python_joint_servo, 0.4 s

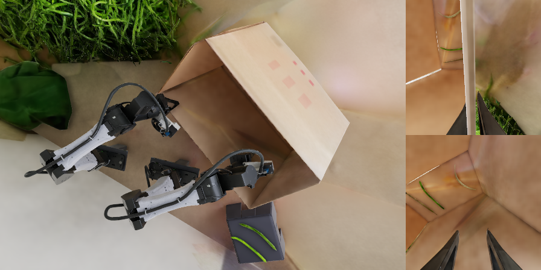R joints -60 82 72 -49 1 8, 181 -480 378, 26 -45 -85, -91 -40 -6, 45. L joints -42 99 78 -34 13 88, 315 -155 341, 28 -53 -80, -64 51 -57, 8. Camera 372 -441 1367, -14 15 -98, 20 -96 -18
right.servo_j([-1.049, 1.434, 1.256, -0.857, 0.014, 0.132])
right.gripper.move(0.045)
left.servo_j([-0.729, 1.727, 1.358, -0.591, 0.221, 1.530])
left.gripper.move(0.008)

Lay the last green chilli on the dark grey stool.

right.servo_j([-0.873, 1.516, 1.182, -0.678, 0.051, 0.161])
right.gripper.move(0.046)
left.gripper.move(0.000)
